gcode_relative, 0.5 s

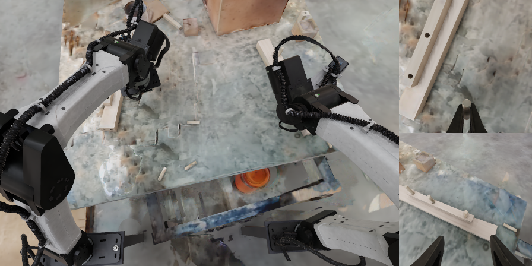R 342 -313 177, 52 -62 -59, -77 -64 0, 56. L 430 144 109, 38 15 -91, 31 -95 -3, 8. Camera 42 14 708, 36 -5 -93, -6 -100 4

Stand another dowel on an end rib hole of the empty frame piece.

T1 G91 G1 X0.0 Y0.0 Z0.0 A0.0 B0.0 C0.0 S56.5
T2 G91 G1 X52.6 Y22.8 Z-1.7 A4.0 B-12.4 C-4.5 S3.7
